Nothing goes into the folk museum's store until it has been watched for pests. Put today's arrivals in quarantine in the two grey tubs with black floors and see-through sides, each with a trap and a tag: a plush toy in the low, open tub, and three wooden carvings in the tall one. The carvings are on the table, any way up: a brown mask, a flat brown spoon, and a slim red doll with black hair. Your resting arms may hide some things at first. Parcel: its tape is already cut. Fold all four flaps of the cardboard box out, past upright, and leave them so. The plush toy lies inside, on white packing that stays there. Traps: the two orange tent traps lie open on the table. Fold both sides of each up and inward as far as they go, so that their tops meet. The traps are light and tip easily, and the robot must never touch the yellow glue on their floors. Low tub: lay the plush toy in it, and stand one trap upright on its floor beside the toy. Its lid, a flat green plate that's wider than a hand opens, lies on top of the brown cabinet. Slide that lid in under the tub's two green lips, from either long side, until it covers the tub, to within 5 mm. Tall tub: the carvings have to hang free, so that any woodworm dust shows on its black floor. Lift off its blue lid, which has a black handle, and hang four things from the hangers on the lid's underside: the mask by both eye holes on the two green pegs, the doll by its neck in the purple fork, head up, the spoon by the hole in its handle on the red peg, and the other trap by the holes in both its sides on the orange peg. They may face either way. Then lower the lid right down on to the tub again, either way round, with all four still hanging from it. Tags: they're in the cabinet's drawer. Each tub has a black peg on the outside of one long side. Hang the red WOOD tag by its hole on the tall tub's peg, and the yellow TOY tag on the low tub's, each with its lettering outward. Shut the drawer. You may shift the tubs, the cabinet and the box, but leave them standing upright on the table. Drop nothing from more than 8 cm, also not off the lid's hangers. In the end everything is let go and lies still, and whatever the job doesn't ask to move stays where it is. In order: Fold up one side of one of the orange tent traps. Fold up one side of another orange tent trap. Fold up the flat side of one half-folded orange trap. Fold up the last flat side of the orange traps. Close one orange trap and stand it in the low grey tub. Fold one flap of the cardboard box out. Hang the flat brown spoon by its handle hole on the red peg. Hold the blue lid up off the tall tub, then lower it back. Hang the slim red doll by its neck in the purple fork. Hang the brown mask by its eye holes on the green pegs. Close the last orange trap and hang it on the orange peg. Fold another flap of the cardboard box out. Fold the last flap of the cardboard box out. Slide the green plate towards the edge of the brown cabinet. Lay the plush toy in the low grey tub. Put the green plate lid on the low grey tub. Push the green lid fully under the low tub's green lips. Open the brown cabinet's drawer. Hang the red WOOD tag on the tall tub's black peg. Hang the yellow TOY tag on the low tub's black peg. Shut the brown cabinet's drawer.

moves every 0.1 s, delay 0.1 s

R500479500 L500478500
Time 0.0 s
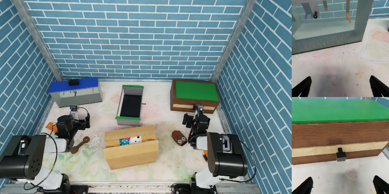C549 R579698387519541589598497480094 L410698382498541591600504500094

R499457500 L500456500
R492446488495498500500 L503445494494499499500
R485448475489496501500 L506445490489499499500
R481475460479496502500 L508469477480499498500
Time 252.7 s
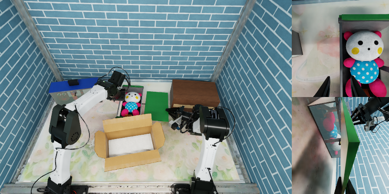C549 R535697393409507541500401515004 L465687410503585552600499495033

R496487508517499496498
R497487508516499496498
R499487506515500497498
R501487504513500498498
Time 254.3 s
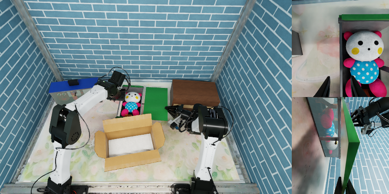C549 R533694395409503541496400501004 L465687410503585552600499495033

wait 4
L500507500
L500515500
L500515500
L500520500
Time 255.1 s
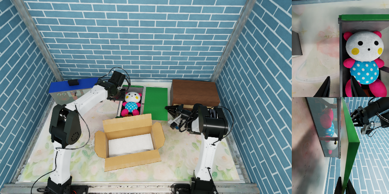C549 R533694395409503541496400500004 L465688410503585552600499495033

L500519500501501501500
L501519500
L500515500
L501511501
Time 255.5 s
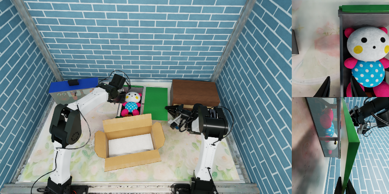C549 R533694395409503541496400500004 L464693409503586551600500495033

L501511502
L501514500
L500516499
L500516499
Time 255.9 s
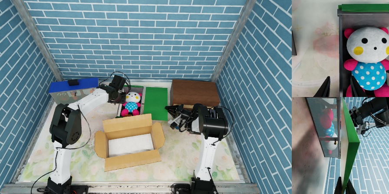C549 R533694395409503540497400500004 L465695410503585552600499495033

L500513499
L500510499
L500507499
L500507499
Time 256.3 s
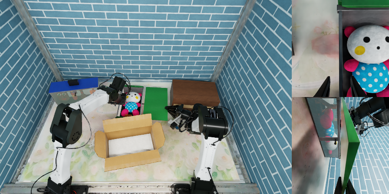C549 R533694395409503540497400501004 L465697410503585552600499495033

L500507498
L500507498
L500506498
L500503499
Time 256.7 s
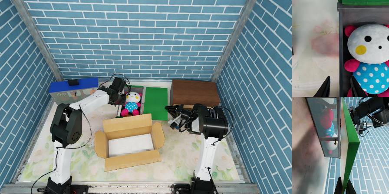C549 R533694395409503540497400501004 L464698410503585552600500495033

hold
hold
hold
hold
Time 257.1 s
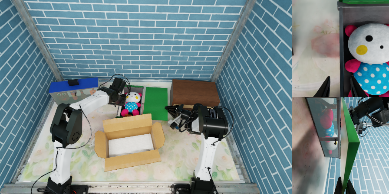C549 R533694395409503540497400501004 L464698410503585553600500495033

L501500499499500500468
L501500499499500500468
L500500500499500500488
L500500500499500500495
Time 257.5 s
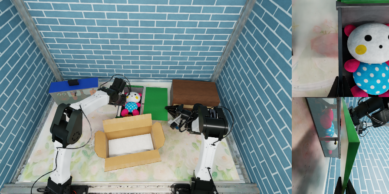C549 R533694395409503540497400501004 L465698410503585553600500494006

L500500500499500500495
L500500500499500500495
R498501500
R495501500
R493502500
R492502501499500501498
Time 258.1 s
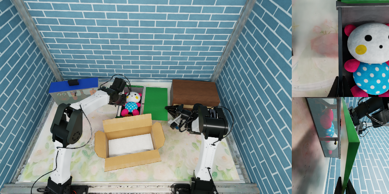C549 R533694395409503540497400501004 L465698410503585552600500494006

R490502501
R490502502
R490502503
R490502503
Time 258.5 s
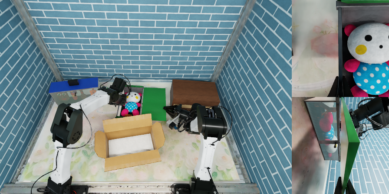C549 R530694394408503539497400501004 L465698410503585552600501494006

R491502504
R490502504
R490502503
R491502503
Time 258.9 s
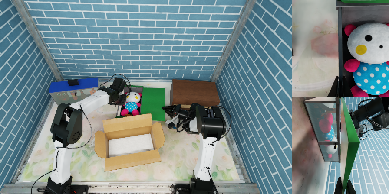C549 R529694394408503538497400501004 L464698410503585552600501494006

R492502503 L501500498
R493502503 L501500498
R494502503 L502500498
R495503503 L503500498
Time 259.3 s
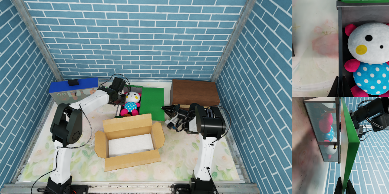C549 R528693394408503538497400501004 L464698410502585552600501493006

R496503503 L503500498
R496503503 L503500498
R501503503 L503500498
R504503503 L503500498
R505503503 L503500498
R508503502 L503500498
R511503502500502500498 L503500498
R512503502 L503500498
R512504500 L502500499
R512504499500503500498
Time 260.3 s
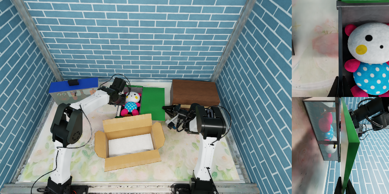C549 R530693395408503539497400501004 L464698410501585552600501496006

R511504499
R509505498
R509506497
R509506497
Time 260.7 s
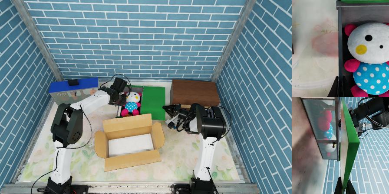C549 R530693395408503540497400499004 L465698410501585552600501496006

R508507497
R508507498
R507506498
R504504499
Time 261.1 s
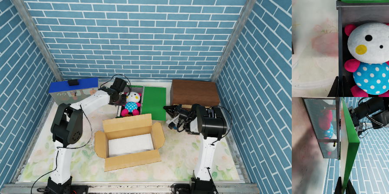C549 R531693395409503542497400499004 L465698410501585552600501496006

R501504498
R499504498
R499503498
R499503499
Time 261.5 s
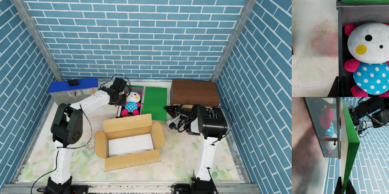C549 R532694395409503542497400500004 L465698410502585552600501495006

R499503499
R499502499
hold
hold
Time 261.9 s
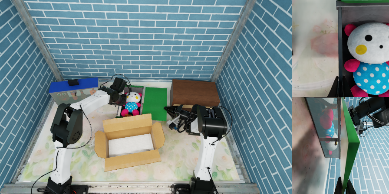C549 R532694395409503542497400500004 L465698410502585552600501494006

hold
R496500500500498500498
R493500500
R491499501
R490499502
R489499502
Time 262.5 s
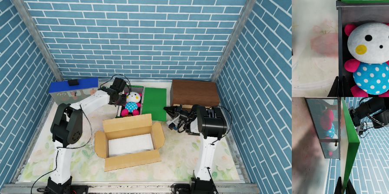C549 R530694394409503540497400501004 L465698410503585552600500494006

R490499504
R489499505
R488499505
R491499504
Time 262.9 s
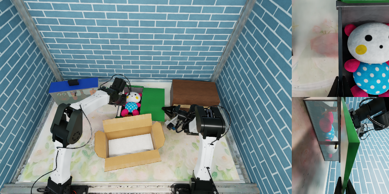C549 R528695394409503541497400501004 L465698410503585552600501494006

R494499503
R496499503
R496499503
R496499503
R496499503
R497499503
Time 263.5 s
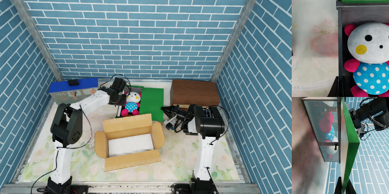C549 R527695394409503541497400501004 L465698410503585552600501494006

R498499502
R500499502
hold
hold
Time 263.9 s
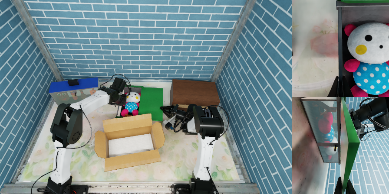C549 R526694395409503540497400500004 L465698410503585552600501494006

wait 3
R497500501
R492500501
R488500501
R485500501
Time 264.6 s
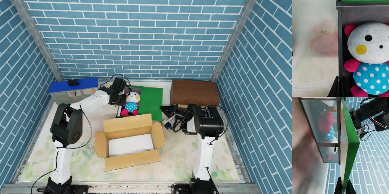C549 R524694395409503540497400501004 L465698410503585552600501494006

R483500502500500501498
R481500502
R479500502
R479500502
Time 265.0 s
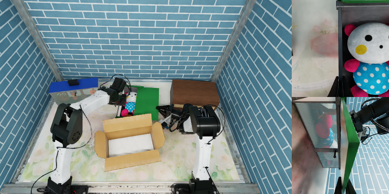C549 R518695395408503540497400501004 L465698410503585552600501494006

R479500502500501502498
R479500502
R479500502
R479500502
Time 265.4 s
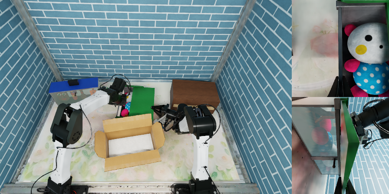C549 R512695396408502540498400501004 L465698410503585552600501494006

R481500502
R483500502
R486499502
R491499501
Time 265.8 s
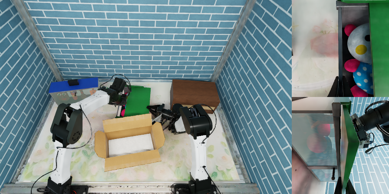C549 R505695396408502540498400501004 L465698410503585552600501494006

R493500501500500501498
R493500501
R491499501
R490499500
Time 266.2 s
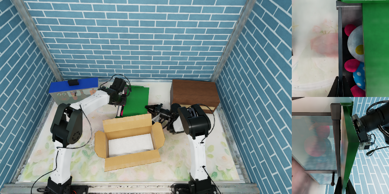C549 R503695396408502540499400501004 L465698410503585552600500494006

R491499500
R493499500
R496499500
R498499500
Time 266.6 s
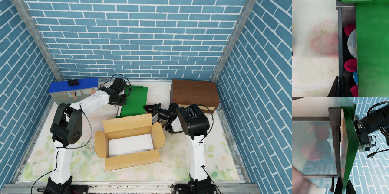C549 R501695396408502540499400501004 L465698410503585552600500494006

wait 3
R499499500501500501514 L500500500500500500527
R499499500501500501513 L500500500500500500527
R499499500501500501511 L500500501501500500520
L502498503
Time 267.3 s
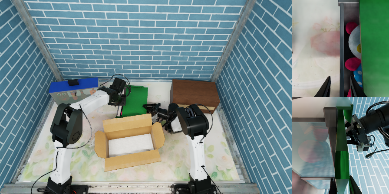C549 R500694397408500540500400500015 L464699409503586550600500495031

R501503499 L501482503
R501503499 L502466504503501500500
R512503499 L502451504503501500500
R523503499 L502440505504501500500
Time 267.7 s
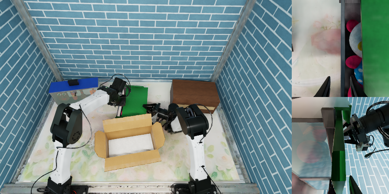C549 R500694397408500540500400500016 L464695409502587550600500495032

R520503498 L501454502503501500500
R525503498496501501500 L499472498
R524503495492500502500 L498487496
R523503495485500506500 L499488498
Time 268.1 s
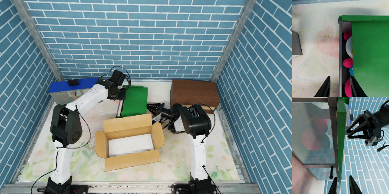C549 R507695398409500542501400502016 L465687409502587550600500495032

R521501497480501508500 L501486501503501500500
R517498500477502510500 L501485503504501500500
R512497499474503511500 L501485503504501500500
R507496499473503512500 L501485503504501500500
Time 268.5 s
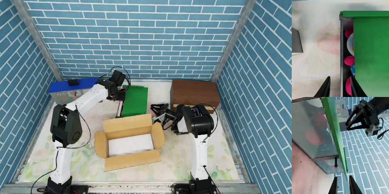C549 R512696398411501545509403521016 L464687409502587549600500495032

R505495501472505512500 L501487503503501500500
R503492503472506512500 L500490501
R502492504472506512500 L500494501
R501493504472506512484 L500498500
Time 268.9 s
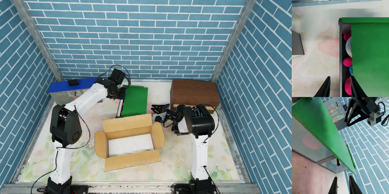C549 R513696398412502547520411541016 L465684410503586551600499495032

R499496502471506512484
R498497501470505512500 L499502500
R499496501470504512500
R501496501471504513500
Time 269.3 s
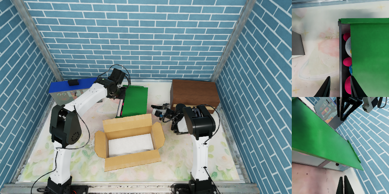C549 R512696400414506551533430563000 L465683410503586552600500494032

R502496501471504513500
R504496502471505513500
R505495502472505513500
R506494502472506513500
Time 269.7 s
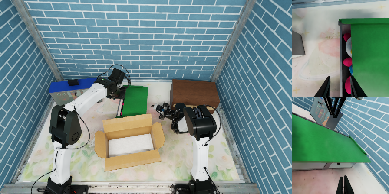C549 R513696401416510553543454577000 L465683410503586552600500494032

R508494502473506513500
R507494502473507513500
R506494502473507513500
R503495502473507513500
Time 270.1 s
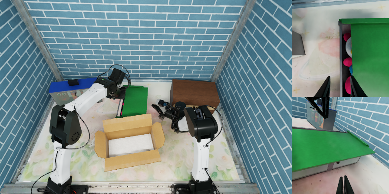C549 R514697401417513555552480583000 L465683410503586552600500494032

R501495502473507513500
R497494503473506513500
R492492503475505512500
R492489503482503509500
